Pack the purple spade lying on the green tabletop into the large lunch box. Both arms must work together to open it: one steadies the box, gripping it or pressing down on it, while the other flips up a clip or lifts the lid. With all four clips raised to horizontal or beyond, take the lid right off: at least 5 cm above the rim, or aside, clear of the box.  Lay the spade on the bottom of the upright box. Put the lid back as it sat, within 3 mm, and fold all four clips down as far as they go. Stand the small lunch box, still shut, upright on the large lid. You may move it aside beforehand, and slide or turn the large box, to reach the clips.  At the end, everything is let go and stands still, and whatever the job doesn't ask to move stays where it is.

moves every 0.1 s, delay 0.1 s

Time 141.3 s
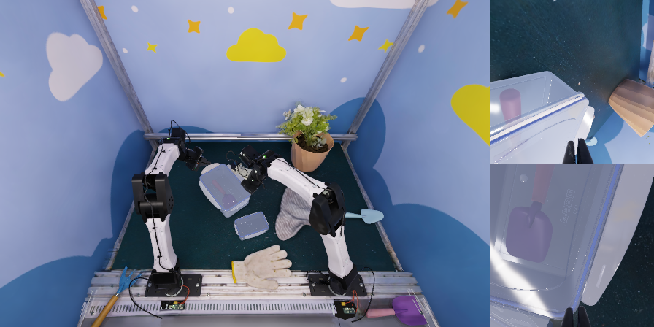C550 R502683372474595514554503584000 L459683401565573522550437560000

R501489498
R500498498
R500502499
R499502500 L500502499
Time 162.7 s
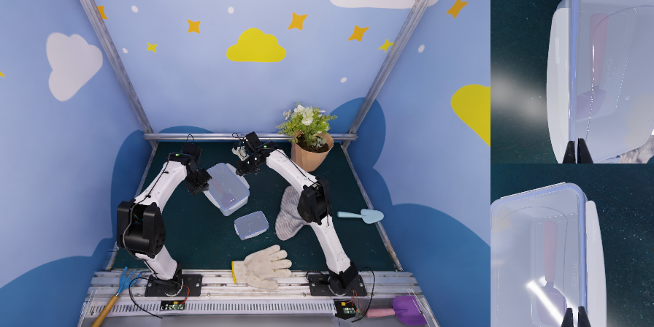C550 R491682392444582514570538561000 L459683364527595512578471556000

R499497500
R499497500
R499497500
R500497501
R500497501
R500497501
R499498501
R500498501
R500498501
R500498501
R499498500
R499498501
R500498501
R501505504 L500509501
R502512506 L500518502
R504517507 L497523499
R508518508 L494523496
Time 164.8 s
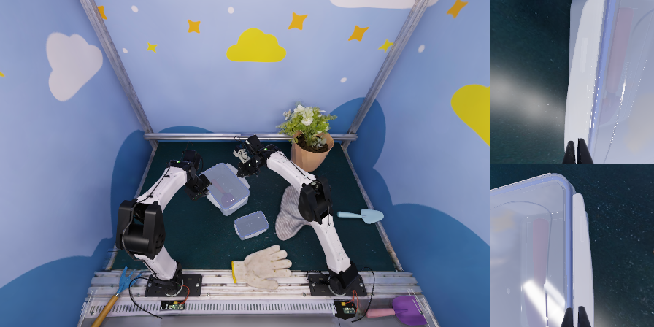C550 R491688394441580513567540562000 L458692363528595512577470556000

R510528506 L496526500
R512534505500502496500 L498527501
R508535499498502495500 L504522506500502499500
R504537492496501494500 L508518509501502498500
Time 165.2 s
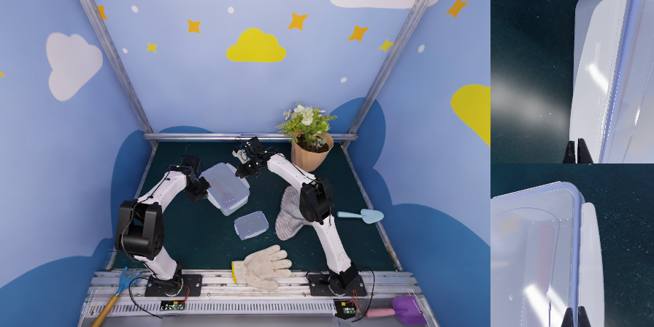C550 R490688395437576515564541565000 L457696363528595514577469555000

R497536483493498495500 L514512515504503496500
R493536476491496496500 L516507518506503495500
R494536474489496495500 L517505516506503494500
R491535469488495495500 L518502517506504493500
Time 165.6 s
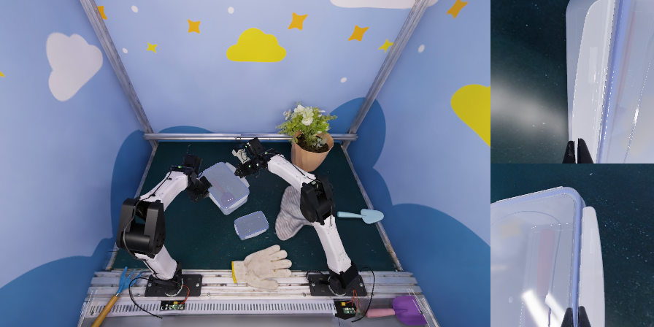C550 R489688396435574517563540566000 L459697366529594517577466554000

R488535465487494496500 L519501517506504492500
R486535462486493496500 L521499519508504492500
R484534459486492497500 L522498521508505491500
R482534457485491497500 L524496523509505490500
R480534455485491498500 L526495524510505490500
R481533455485491498500 L526495524510505490500
R479533453484490498500 L527494526511506489500
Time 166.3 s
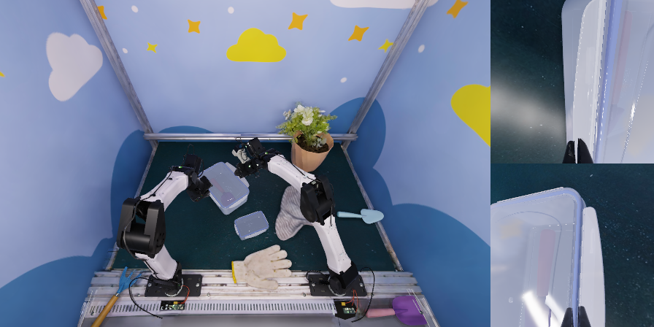C550 R489688396435574517563540567000 L459697366529594517577466554000

R477533450483489498500 L529492527512506489500
R477533449483489498500 L529492527512507488500
R477532450484489499500 L529492527512506488500
R477532451484489499500 L529492527512507488500
R477532450484489499500 L529492527512506488500
R478533450483489498500 L529492527512507489500
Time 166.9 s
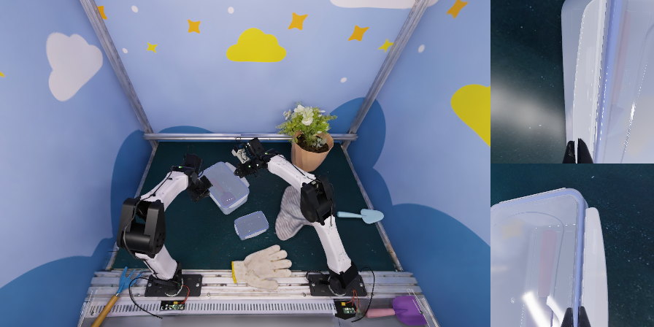C550 R485688392432572513559543569000 L461696368532593520577462552000

R489533463486493496500 L522495520508505491500
R505532481488499494500 L514497515506503494500
R513532493490502492500 L509496511504502496500
R514532495491503492500 L506496509504501498500
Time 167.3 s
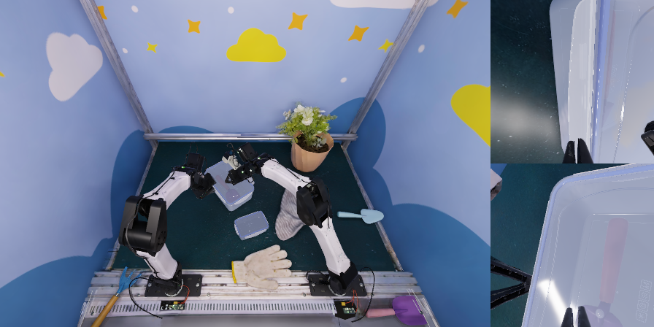C550 R479688385429570503551548571000 L465696371538589523576455547000

R514531495492503492500 L504497507503501498500
R513532495492502491500 L503497506503501499500
R513532494493502491500 L503497505
R512531494493502491500 L502497504
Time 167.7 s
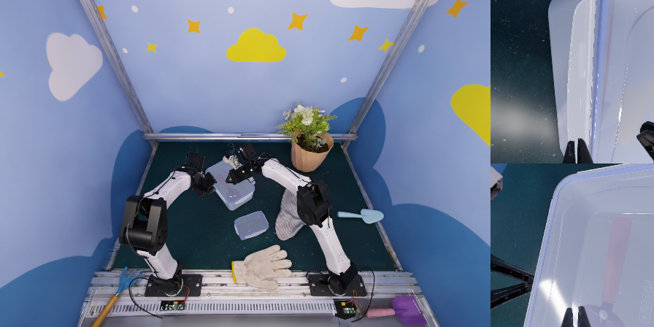C550 R479688385429570503551549571000 L466696372539589524576454546000

R512531494493502491500 L501498503
R512531494493502491500 L501498503
R512531494493502491500 L501498503
R512532494493502491500 L500498502
R512531494493502491500 L500498502
R511531494493502491500 L500498502
R511531494493502491500 L500498502
R511517498494504490500 L498500500498500503500
R510502502494506489500 L495501498494499506500
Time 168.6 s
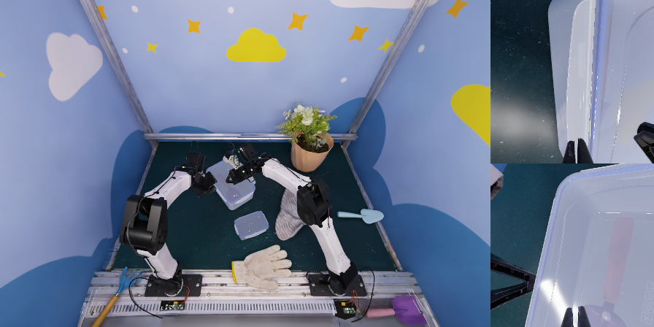C550 R479688385429570503551549570000 L467695373540588525576453545000

R509493505496508489500 L492503495491499508500
R519488514499509490500 L485510486486497511500
R528484524502511491500 L477519474479496515500
R526483526504509494500 L474525468478495516500
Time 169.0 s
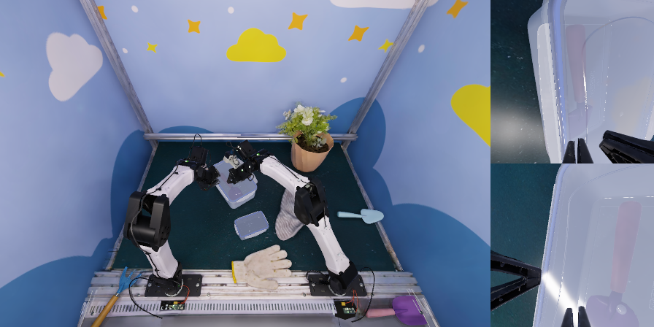C550 R482688384437578501559548565000 L470691379540588526577452542000

R530482534506510496500 L474528467480495514500
R537484540507511496500 L475529468482495512500
R533485538508510497500 L476527470484496510500
R534484540509509497500 L477530471485496510500
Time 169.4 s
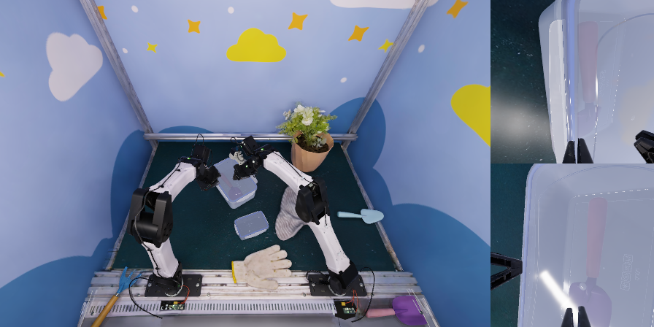C550 R490687390441581505566545560000 L469692378537590523578457545000

R534483540510508497500 L478534471485496510500
R530485537510506498500 L477534471485496510500
R528488534509505499500 L477534471484496510500
R520495526507503499500 L477534470484496510500
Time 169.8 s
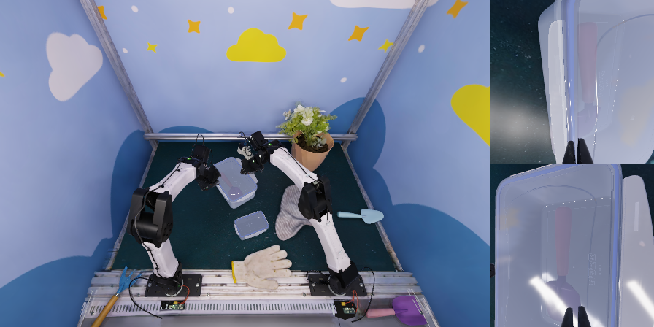C550 R499686397444582510571541557000 L470692379537590524578456544000

R513499521507502500500 L477534469483496510500
R507502518507501500500 L477534469483496510500
R506504517507502501500 L477534469483496510500
R506503518508502501500 L477533469483496510500
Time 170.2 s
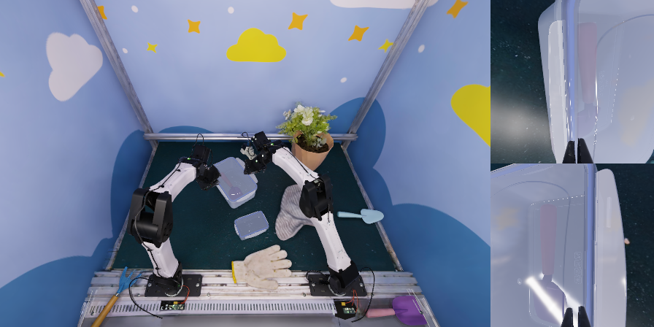C550 R500689398444582510571541558000 L470692379537590524578456544000

R508508517507502500500 L478533469483496510500
R510513516506502499500 L478533469483496510500
R512517516505503498500 L478533469483496510500
R513517515504503496500 L477533469484496510500
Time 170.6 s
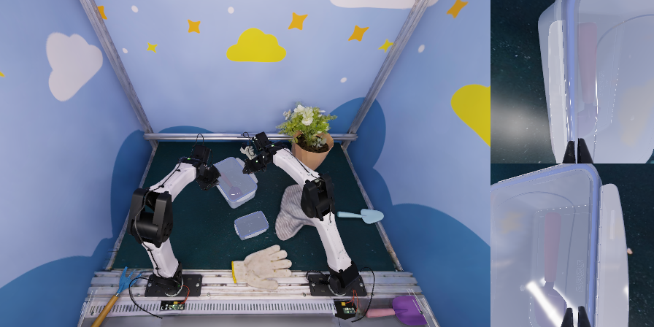C550 R499689399440579512568543560000 L470692379537590524578456544000

R515520515503504495500 L478533469484496510500
R517523515502504494500 L477534469483496510500
R519525516502504494500 L478533469483496510500
R520525514501504494500 L477533469483496510500
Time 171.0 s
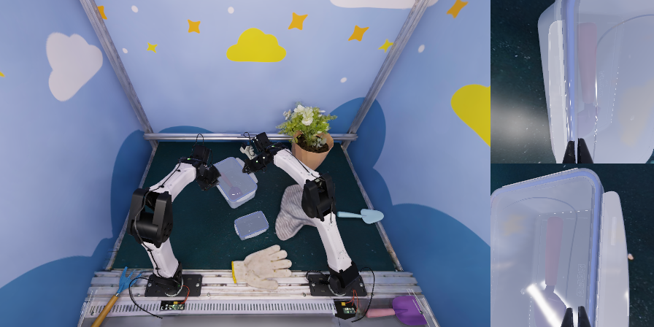C550 R499689400438577513567543561000 L470692379537590524578456544000

R519528513501504493500 L478533469483496510500
R520531512501505492500 L478533469483496510500
R520533511501505491500 L478533469483496510500
R521533510500505491500 L478533469483496510500
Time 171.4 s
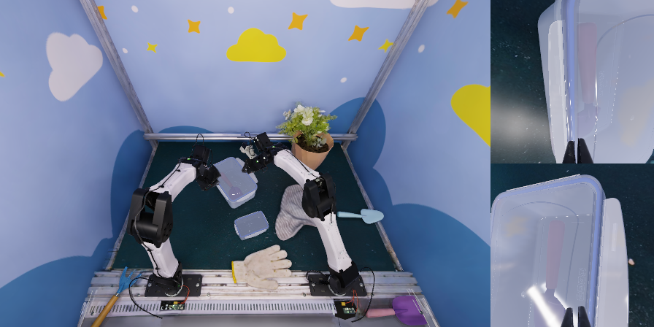C550 R498688401436576514565543562000 L470692379537590524578456544000

R521533510499505490500 L477533469483496510500
R522533509498506490500 L478533469483496510500
R522533509498506490500 L478533469483496510500
R522533509498506490500 L478533469483496510500
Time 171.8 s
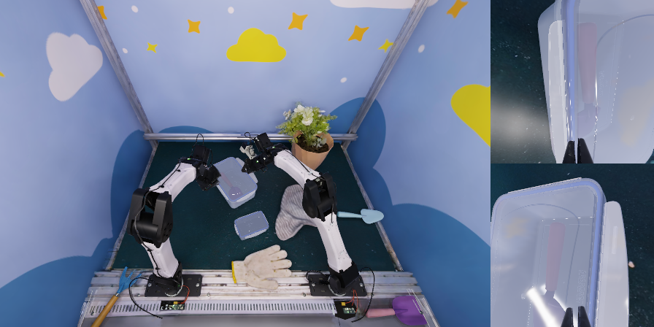C550 R498688401436575515565543563000 L470692379537590524578456544000

R522533509498506490500 L477533469483496510500
R522533508498506489500 L477533469483496510500
R522533508498506489500 L478533469483496510500
R515520505498504493500 L482527474486497509500
R507507503499502496500 L485521479489497507500
R500496501500500499500 L488515484491498505500
R500486502 L493507492495499503500
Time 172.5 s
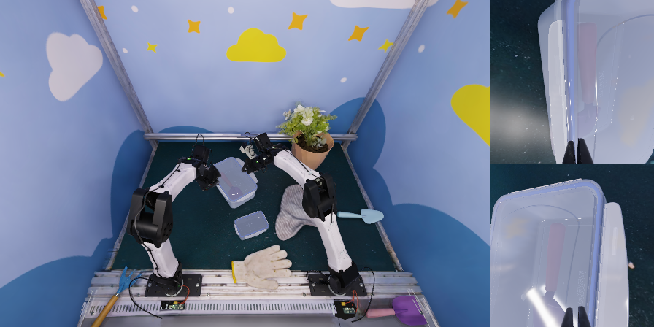C550 R498688401435575515565543563000 L470692379537590524578456544000

R503476505 L498498499499500501500
R507474505501506495500 L495493497
R511471506502510491500 L491489493
R517479511502510491500 L485494485493499505500
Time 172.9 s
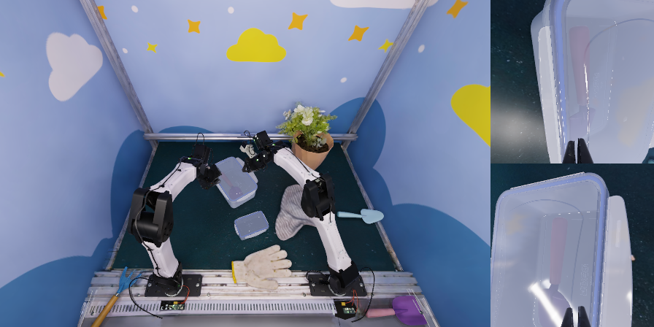C550 R499685400439579512568543560000 L471691381538588527578453542000

R522487517503508494500 L481501478487498508500
R523498519503506496500 L479506472483498510500
R522503518503505498500 L477512469480498513500
R519500519504504499500 L478522470481498512500
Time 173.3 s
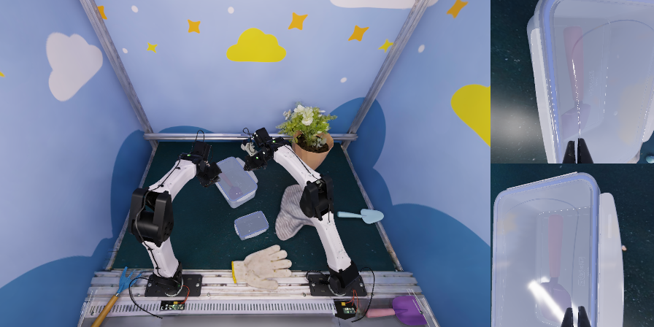C550 R501684400444582513572541557000 L470689380537590522579457543000

R514496518505503499500 L479526472484498510500
R508488518507503500500 L480525475488497508500
R506488516507502501500 L482523477490497507500
R506486516508502501500 L483520479491498507500
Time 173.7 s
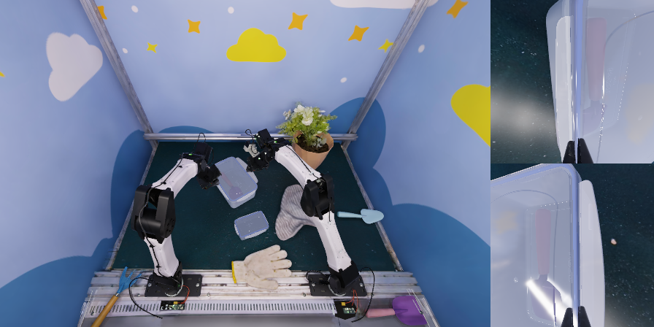C550 R504687400445583511573541555000 L469693378534592517581462545000

R506486517508502501500 L484521481491498507500
R506486516507502501500 L484523480490497507500
R504487513506502501500 L484526480489497507500
R502489509505501501500 L484529479489497508500
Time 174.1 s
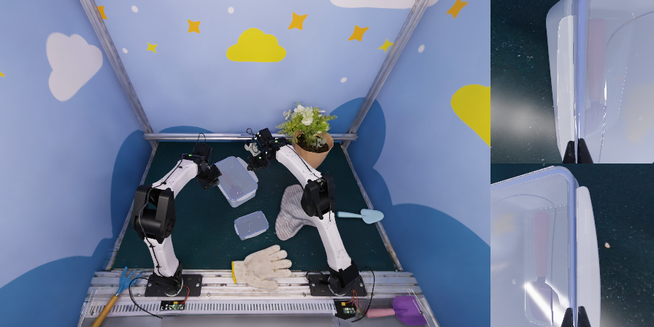C550 R505685403445582516574539556000 L470693379535591520580460544000

R499493504 L484530478488497508500
R498495500 L484530477487497508500
R499495499 L483530475486497509500
R499496499 L482530474486497509500
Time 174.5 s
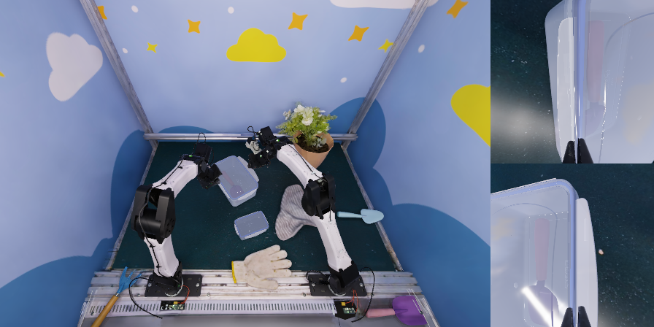C550 R505684404445582518574538556000 L470693381536591522580458543000

R499496499 L482530474486497509500
R499496499 L482530473485497509500
R499496499 L482530473485497509500
R499496499 L482530473485497509500
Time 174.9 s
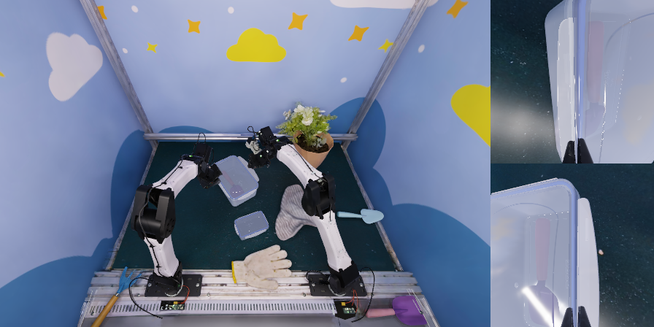C550 R505684404445582518574538556000 L470693381536591522580458543000

R499496499 L482530473485497509500
R499496499 L482530473485497509500
R499496499 L482530473485497509500
R499497499 L482530473485497509500
R500497499 L482530473485497509500
R500497499 L482530473485497509500
R500497499 L482530473485497509500
L482530473485497509500
L482530473485497509500
R500502499 L482530473485497509500
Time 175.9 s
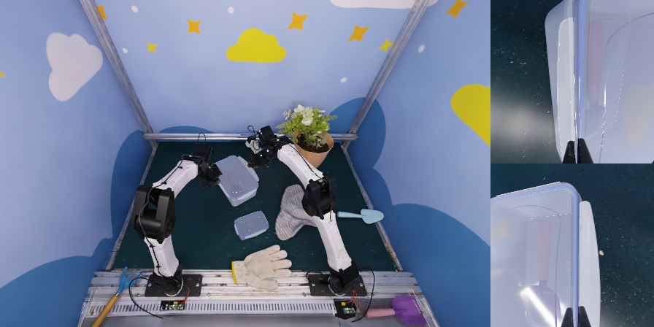C550 R505683404445581518574537556000 L470693381536591522580458543000

R500502499 L482530473485497509500
R500502499 L482530473485497509500
R500502499 L482530473485497509500
R500502500 L482530473485497509500
R500502500 L482530473485497509500
R500502500 L482530473485497509500
L482530473485497509500
L482530473485497509500
L480523471485497509500
L478517470485497509500
L474511467485497509500
L471505465485497509500
L471506465486497508500
L470505469489497507500
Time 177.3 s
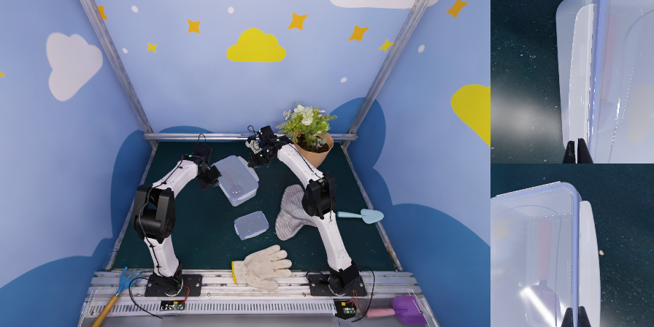C550 R505683404445581518574537556000 L468694378534593517581462545000

L473509472491498507500
L477511473492498506500
L481511476493498506500
R500502500 L482509480494498505500
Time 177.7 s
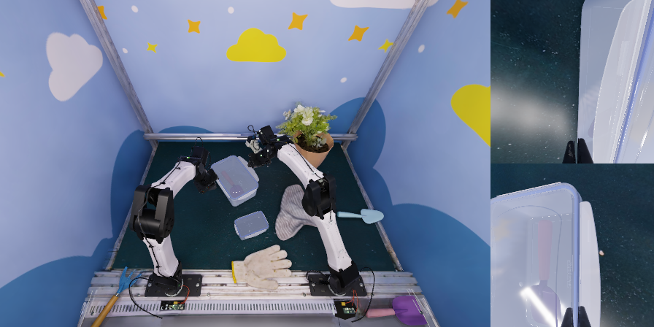C550 R505683404445581518574537556000 L465698375533594513581465547000

R500503500 L483507483495498505500
R500502500 L484507484496498505500
R500502500 L485509484495497505500
R500502499 L485509484495497505500
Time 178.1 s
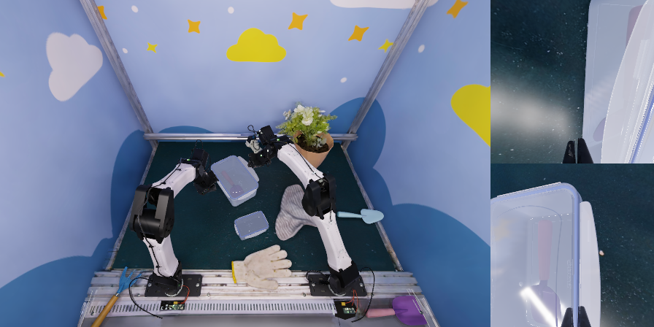C550 R505683404445581518574537556000 L465700375533593514581464546000

R500502499 L485506484494497505500
R500503500 L485505483494497505500
R500502500 L485504482493497505500
R500502499 L485504482493497505500
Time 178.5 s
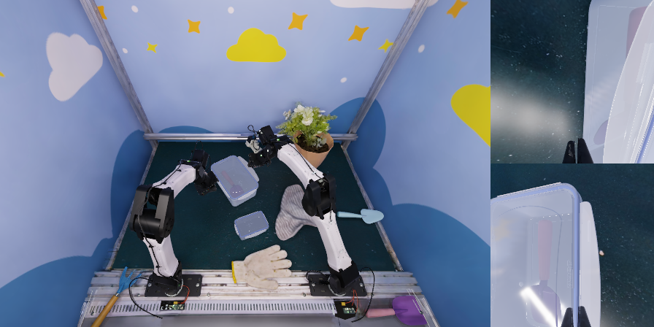C550 R505683404445581518574537556000 L465701375533593516581464545000

R500502499 L485504481493497505500
R500502500 L485504481493497505500
R500502500 L486503482493497505500
R500502500 L489500486494498504500
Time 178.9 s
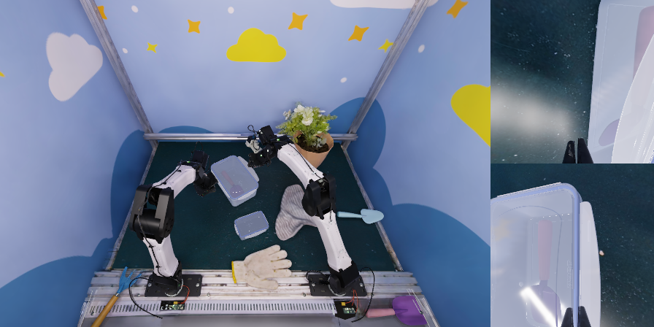C550 R505683404445581518574537556000 L463702373530594513582467548000

R500502500 L493498489496499502500
R500502500 L497498493497500501500
R500502500 L499499496
R500502499
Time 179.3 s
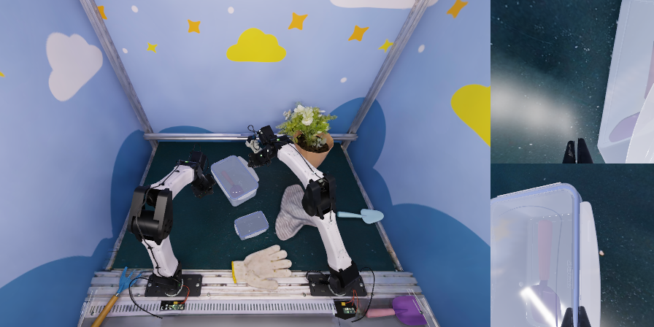C550 R505683404445581518574537556000 L461702370528595510582471550000

R500502500
R500502500 L501500502
R500502500 L501500502
L501500502
L501500502
L501500502
L501500502
L501500502
L501500502
L501500502
L500500502
L500500502
hold
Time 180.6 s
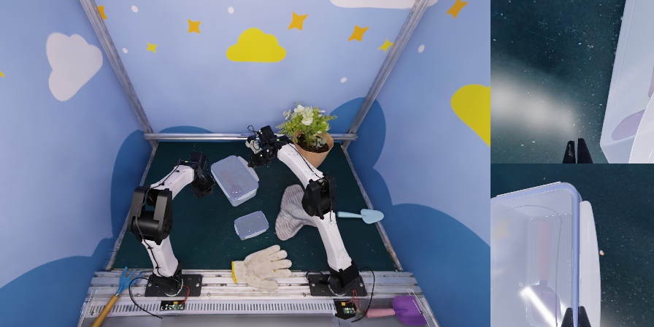C550 R505683404445581518574537556000 L461702370528595510582471549000

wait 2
R502500502503503503500 L505499509
R503499504506505507500 L511498516500502500500
R504494506509507510500 L516499518
R504476513514509513500 L518503510497501500500
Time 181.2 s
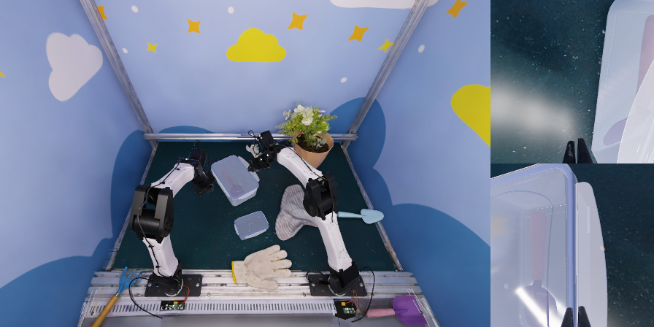C550 R506689402442579518573541555000 L463699377529595514582468547000

R506479517512508509500 L515506500495501501500
R508480519510506506500 L511507497495499501500
R507485517508504504500 L506507496495498501500
R506490512507503502500 L502507495495498501500
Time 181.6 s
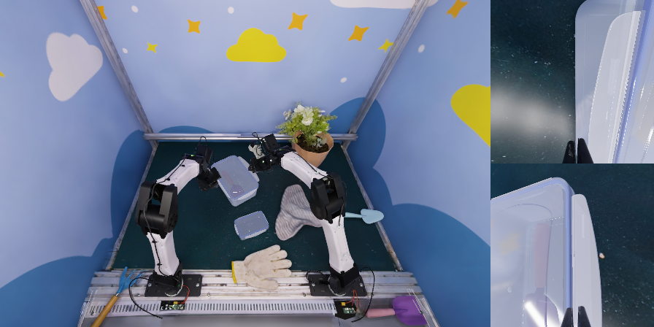C550 R507688405438574526573542554000 L467699379529595513583468545000

R504495508505502502500 L501507494495498501500
R504497506505502501500 L501507494496498501500
R506502504503502500500 L501507494496498501500
R507505504502502500500 L501507494496498501500
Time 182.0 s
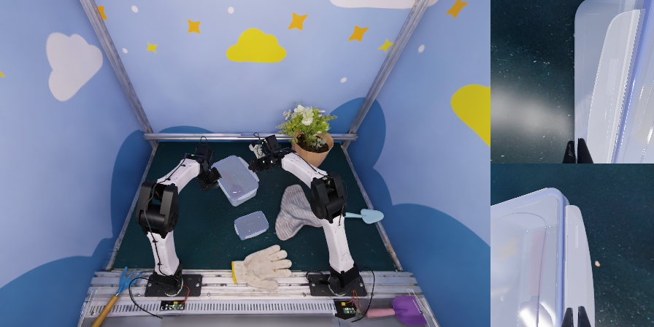C550 R507690406437572529572542555000 L467699379529595513583468546000

R508507503 L501507494496499501500
R509511502 L500506496497499501500
R508509500 L500503497
R508510500
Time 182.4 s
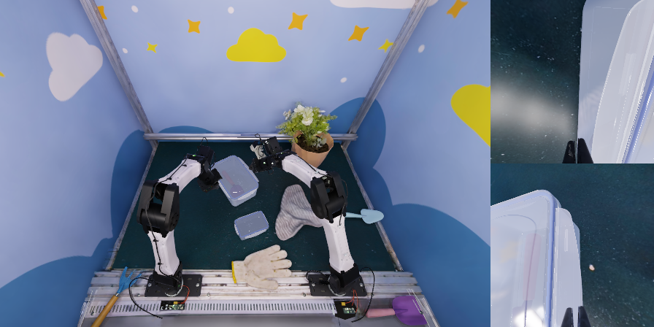C550 R508692407437571530573542555000 L467701377528595510583470548000

R507508501
R507508502
R506510502
R505512502
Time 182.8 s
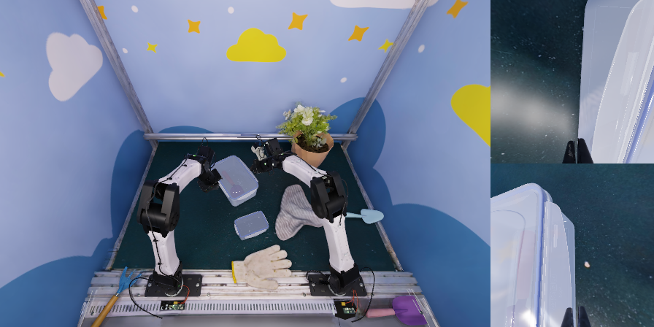C550 R509694407437572530573542554000 L468701377528595510583471548000

R504512501
R503509501
R502502503
R501497505503500500500
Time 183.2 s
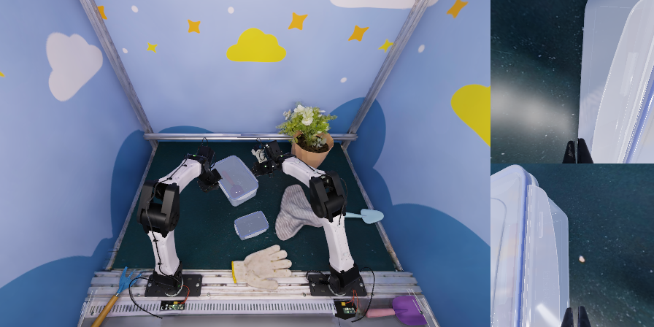C550 R510698406438573529574542553000 L468701377528595510583471548000

R501497505503500500500
R502497505503500500500
R502497505503500500500
R502498504
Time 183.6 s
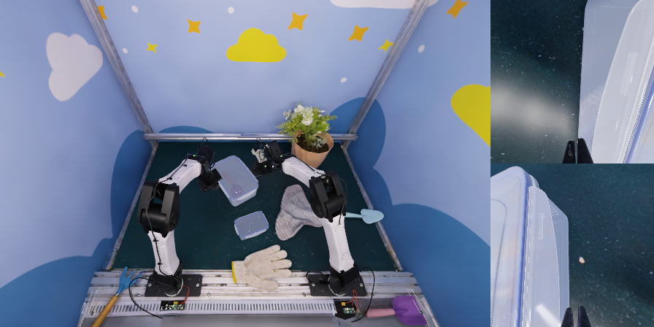C550 R510697407437572529573542553000 L468701377528595510583471548000

R502498503
R502499502
R502499501
R502500501
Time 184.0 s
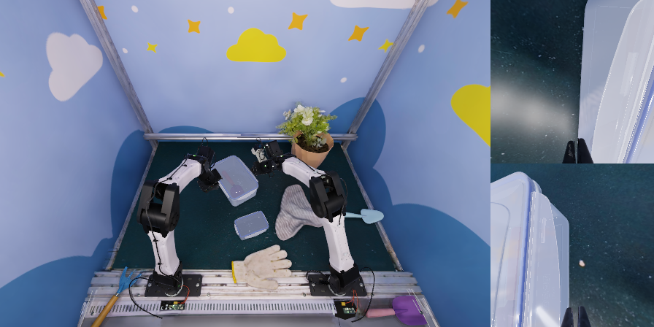C550 R510697407437572530573541554000 L468701377528595510583471548000

R502500501
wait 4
R497500498 L501500501
R495501496 L502499502
R488502491499499501500 L505498504501501499500
R481501487499497502500 L507497507502501498500
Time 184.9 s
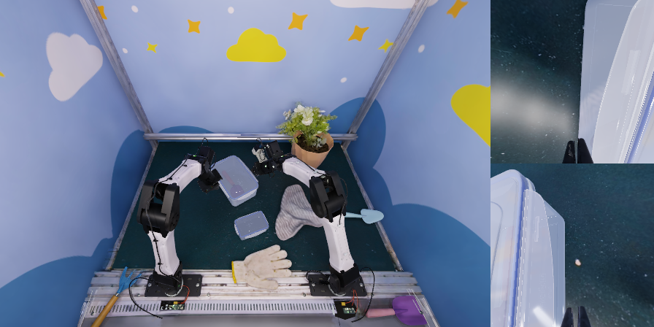C550 R510698407438573530574541554000 L468701377528595510583471548000

R477499484498496503500 L510495510504501496500
R472497481498495504500 L512494514506502494500
R471496478497493506500 L515491518508502493500
R469495477496492507500 L519489520509503492500
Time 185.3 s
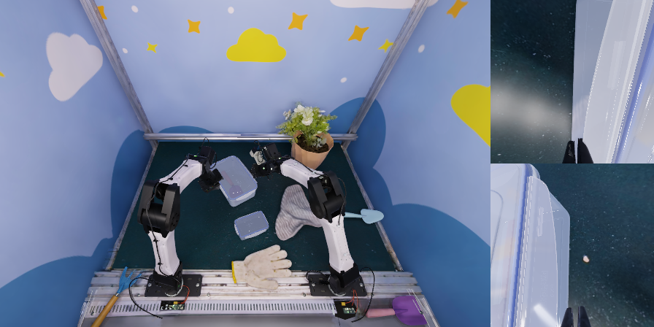C550 R508700405438573529573541555000 L469701377528595511583470547000

R469492477496492507500 L521488521510503491500
R468491476496491508500 L523486521510504490500
R466490474496490509500 L526485523511504489500
R464490472495489509500 L528483524512505488500
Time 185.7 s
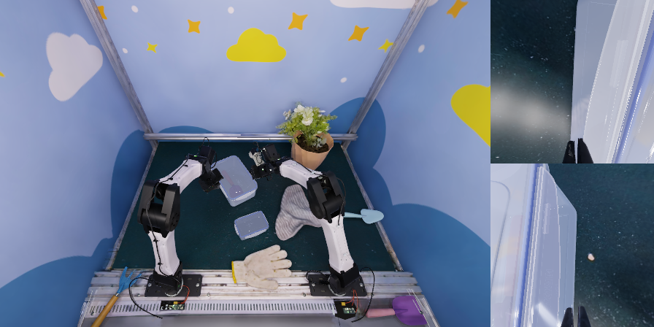C550 R507700404437573528573541555000 L469700378528595512583469547000

R462489469495489509500 L530482525512505488500
R460489467494488510500 L532481527513505487500
R460489468494488510500 L531481527513505487500
R458489465494487510500 L533479528514506486500
R456488463493486511500 L535478529515506485500
R456488463493486511500 L536478530515506485500
R456488463493486511500 L535478530515506485500
R456488463493486511500 L536478529515506485500
R456488463493486511500 L535478529515506485500
R456488463493486511500 L535478529515506485500
R456488463493486511500 L536478529515506485500
R456488463493486511500 L535478529515506485500
R456488463493486511500 L535478529515506485500
R456488463493486511500 L535478529515506485500
R467490473495490508500 L526483522511505489500
R478492484497494506500 L516489515507503492500
R481493486498495506500 L514491513506503493500
R491495496500499503500 L505496505502501496500
R502497506501502501500 L495502498499499500500
R505497508501503500500 L493503496497499501500
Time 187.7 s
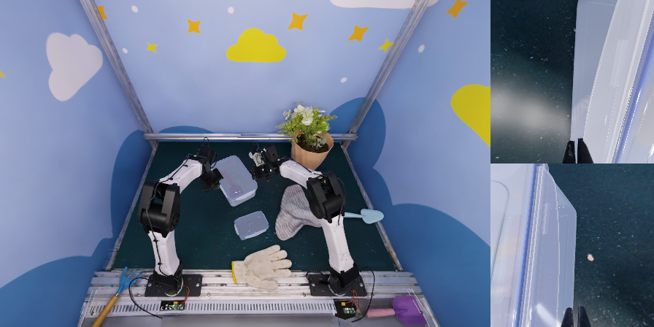C550 R507701404437572528572541555000 L469701378528595512583470547000

R511496512501503500500 L486502492
R515494514 L482500489
R521490518 L475496485
R522486519 L473488485
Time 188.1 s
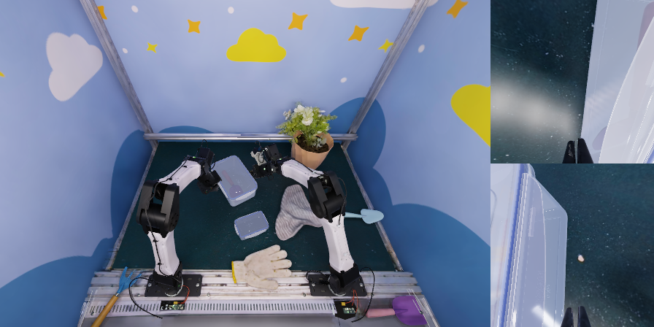C550 R512700407439573531574540553000 L465703374527596508583473549000

R513470512 L482469491
R503459503 L491455496502502499500
R499454489498497501500 L502464492506509499514
R501452479498497502500 L507477487510514499509
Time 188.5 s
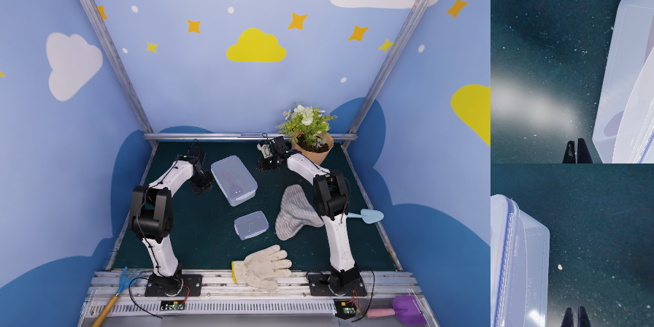C550 R516692412440572534576539553000 L460694373527596511583472548003

R502461477498497502500 L506491484508514499505
R507463470500497502500 L509499487508515499504
R512471462500497502500 L511500493510516498506
R516479458499498502500 L511499493512516498500
